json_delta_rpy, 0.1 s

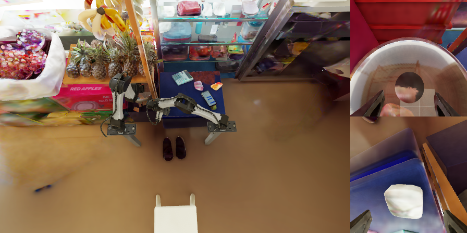R 205 76 120, 23 -11 -97, 37 93 -1, 93. L 416 282 200, 80 -1 -60, -1 -100 0, 72. Camera -338 -14 1498, 33 -1 -94, -3 -100 0

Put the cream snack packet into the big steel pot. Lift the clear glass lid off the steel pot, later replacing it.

{"left": {"position": {"x": 5.3, "y": -0.5, "z": -2.3}, "rotation": {"roll": 0.1, "pitch": -0.2, "yaw": 0.0}, "grip": 0.72}}
